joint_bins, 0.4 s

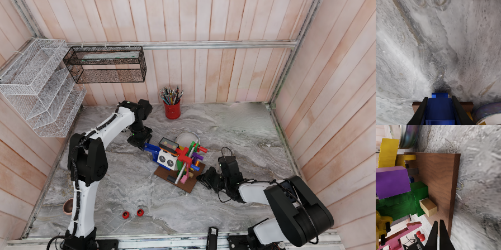R joints 23 80 20 22 -28 65, 257 -111 34, 42 70 -59, -29 -51 -81, 1. L joints -22 127 115 -75 2 -81, 404 141 71, -2 -4 -100, 86 -52 1, 29. Camera -115 -55 858, 63 -1 -77, -3 -100 -1

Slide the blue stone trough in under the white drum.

128 128 128 128 128 128 4 126 128 129 127 125 126 31
